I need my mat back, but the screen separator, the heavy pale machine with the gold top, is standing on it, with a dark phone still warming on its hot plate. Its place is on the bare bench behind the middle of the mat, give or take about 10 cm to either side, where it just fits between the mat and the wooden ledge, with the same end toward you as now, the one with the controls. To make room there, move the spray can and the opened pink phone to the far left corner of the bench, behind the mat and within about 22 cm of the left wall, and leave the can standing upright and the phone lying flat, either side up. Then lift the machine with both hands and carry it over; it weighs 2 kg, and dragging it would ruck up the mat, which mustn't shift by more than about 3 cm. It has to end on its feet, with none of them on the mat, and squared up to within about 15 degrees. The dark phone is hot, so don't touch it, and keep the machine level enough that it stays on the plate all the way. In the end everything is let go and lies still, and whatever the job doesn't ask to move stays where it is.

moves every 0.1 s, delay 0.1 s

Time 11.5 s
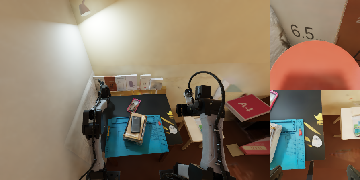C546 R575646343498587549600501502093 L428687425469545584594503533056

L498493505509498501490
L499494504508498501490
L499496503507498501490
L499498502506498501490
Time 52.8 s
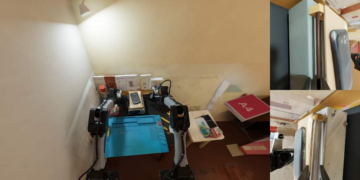C546 R527697417419540543548587511016 L484702408566558547565424502015

R486504472485498500500 L479472493
R475501458482496500500 L478466484500496500500
R477493448482497500500 L477459473500496500500
R480488445483498500500 L479451465500496500500
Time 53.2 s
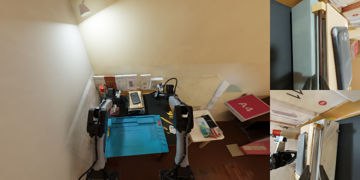C546 R533692416419538545549586514015 L481702405566560545565424504015

R482490443482498500535 L486443465503498500535
R483494444481499500535 L490442465504498499535
R483509455480499500520 L492454475504498499520
R483522466479500501500 L492468486503498499500
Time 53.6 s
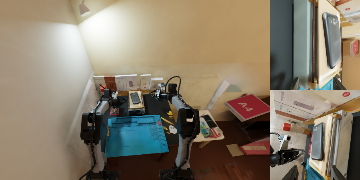C546 R533678405419537545549586518049 L477692395565560546566425505048

R481531475478499501500 L494478494
R480536477477500501500 L495482496
R480534478478500500500 L495481496
R481533479478500500500 L495481497
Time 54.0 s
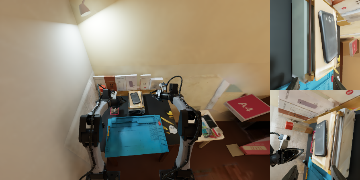C546 R533677403419537545548586517049 L477690393565560546566425505049

R484530481480500500500 L496481497
R487524485484500500500 L498482498
R493519489488501500500 L501489499
R500514493491502500500 L501498499
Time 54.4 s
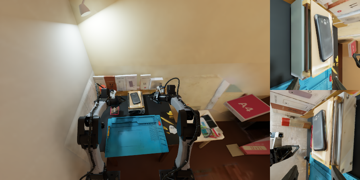C546 R529682399418542539548587507049 L475685393564559549566425504049

R502508497495501500500 L501503500
R501504499 L501503500
R501502501 L501502500
R501501502 L501502500
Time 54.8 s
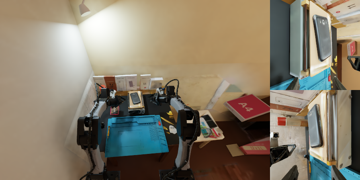C546 R529684397419545537548588501049 L475684392564559549566425504049

R501500502 L501502500
R500500502 L501503501
L500503501
L500503501
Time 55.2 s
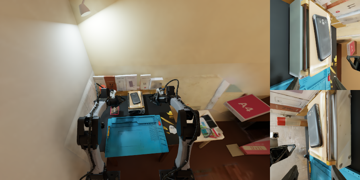C546 R529685397419545537548588500049 L476684392565559549565424504049

R500498502 L500502501
R500497502 L500502501
R500496501 L500503501
R499496501 L500502501
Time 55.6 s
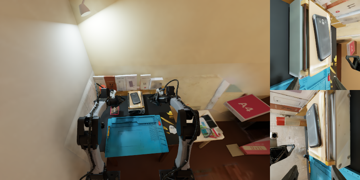C546 R529686397419545537548587500049 L476684392565559549565424504049

R499496501 L500502501
R499497501
R500497501
R500498501
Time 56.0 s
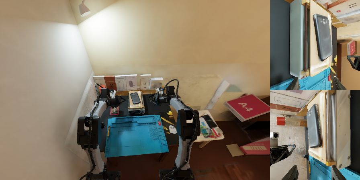C546 R529685397419545537549587501049 L476685392565559548565424505049

hold
hold
hold
hold
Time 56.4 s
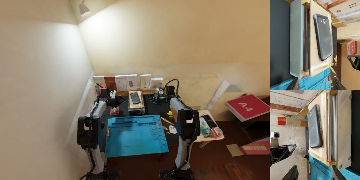C546 R529685397418544537548588502049 L476685392565559548565424505049

hold
hold
hold
hold
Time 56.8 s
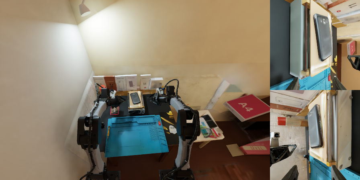C546 R529685397418544537548588502049 L476685392565559548565424505049

done
